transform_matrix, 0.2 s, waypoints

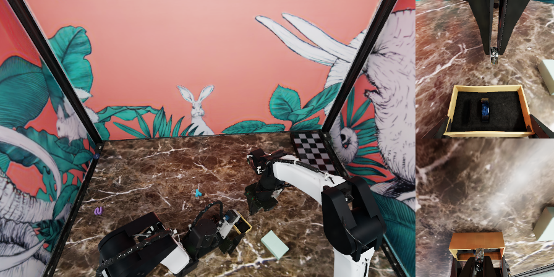R 307 -126 61, -18 25 -95, -85 -53 2, 8. L 270 -61 24, 51 -75 -41, -83 -56 0, 75. Camera -43 24 804, 70 0 -72, -4 -100 -3
right matrix: 0.503 -0.845 -0.182 0.307 -0.809 -0.534 0.246 -0.126 -0.305 0.024 -0.952 0.061; gripper: 0.008
left matrix: 0.231 -0.826 0.514 0.270 -0.337 -0.564 -0.754 -0.061 0.913 0.001 -0.409 0.024; gripper: 0.075

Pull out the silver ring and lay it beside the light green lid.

right matrix: 0.554 -0.822 -0.135 0.305 -0.801 -0.570 0.183 -0.163 -0.228 0.007 -0.974 0.070; gripper: 0.002
left gripper: 0.074
